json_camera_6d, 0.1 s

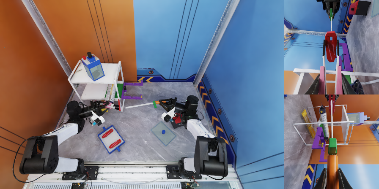R 115 48 781, -90 -29 32, -4 -69 -72, 18. L -212 68 777, 92 -29 25, 3 70 72, 32. Camera 879, -1 -64 -76
{"right": {"position": [0.115, 0.048, 0.781], "rotation": [-0.429, 0.663, -0.613, -0.038, -0.691, -0.722], "gripper": 0.018}, "left": {"position": [-0.212, 0.068, 0.777], "rotation": [0.381, 0.655, -0.652, 0.027, 0.697, 0.716], "gripper": 0.032}}

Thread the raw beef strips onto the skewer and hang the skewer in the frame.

{"right": {"position": [0.104, 0.051, 0.781], "rotation": [-0.431, 0.655, -0.620, -0.035, -0.699, -0.714], "gripper": 0.000}, "left": {"position": [-0.209, 0.068, 0.777], "rotation": [0.383, 0.662, -0.644, 0.037, 0.685, 0.727], "gripper": 0.020}}
